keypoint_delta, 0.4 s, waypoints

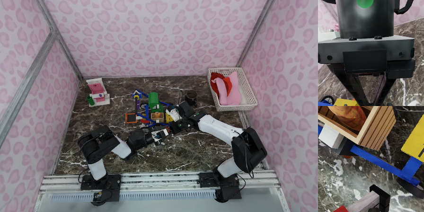R 68 883 439, -48 85 20, 77 31 55, 1. L 43 853 413, 86 9 50, 41 43 -80, 35. Camera 986, 0 83 55, 100 0 0

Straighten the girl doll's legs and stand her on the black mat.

R516478498497500493504503498 L500498501487483527517513470
